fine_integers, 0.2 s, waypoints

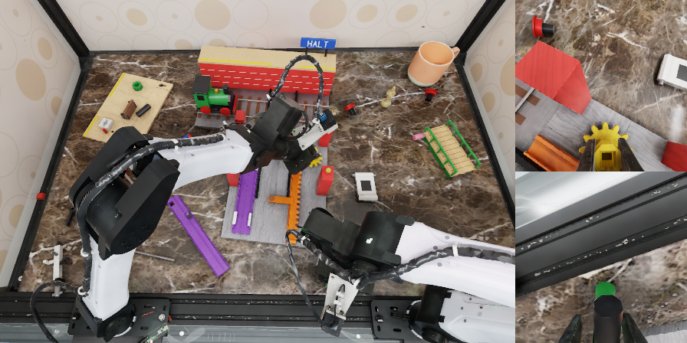R 78 -137 43, -7 2 -100, 35 93 0, 35. L 362 -107 51, 28 -65 -71, -91 -41 1, 19. Camera -3 5 702, 43 3 -90, 1 -100 -3
7826,-13654,4308,-5545,-30233,-126,3525,36232,-10652,5096,21571,-13909,8858,1949

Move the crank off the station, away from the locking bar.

7839,-13336,3472,-5690,-30164,-126,3614,36230,-10652,5096,21570,-13909,8857,0
